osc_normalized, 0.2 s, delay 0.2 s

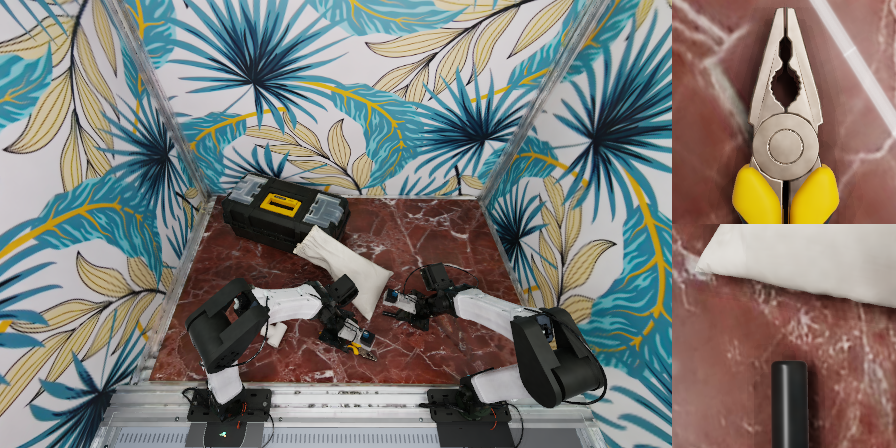R 230 -160 14, 12 50 -86, 97 -25 0, 12. L 149 -3 14, -25 -44 -86, -87 50 0, 43. Camera -104 48 868, 63 -1 -78, 0 -100 2

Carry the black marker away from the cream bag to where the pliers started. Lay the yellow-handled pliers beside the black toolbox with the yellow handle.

[-0.075, -0.045, 0.135, -0.027, 0.088, 0.027, 1.00, -0.038, 0.078, 0.142, 0.057, 0.052, -0.013, 1.00]
